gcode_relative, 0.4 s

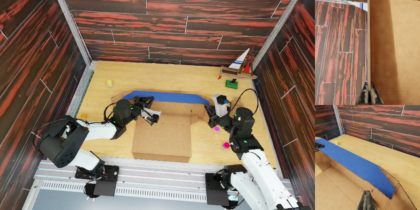R 278 -185 226, 78 57 -26, 59 -81 0, 0. L 330 72 191, 76 -65 -10, -13 0 -99, 2. Camera -159 16 883, 55 3 -84, 7 -100 1

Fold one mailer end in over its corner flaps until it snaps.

T1 G91 G1 X36.3 Y4.0 Z-13.9 A-0.1 B0.8 C-0.5 S0.0
T2 G91 G1 X0.0 Y0.0 Z-0.2 A0.0 B0.0 C0.0 S0.0
